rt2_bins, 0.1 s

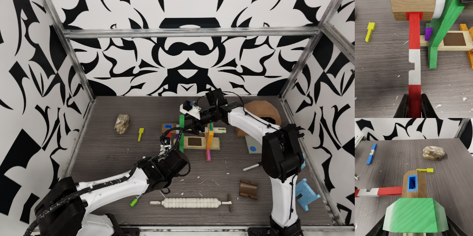R 415 35 172, 4 86 -50, 100 -4 0, 64. L 264 103 119, 70 -3 -72, -4 -100 0, 15. Camera -126 59 882, 63 0 -78, 0 -100 0

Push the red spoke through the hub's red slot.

0 128 128 128 128 128 128 114 130 128 129 128 129 128 255
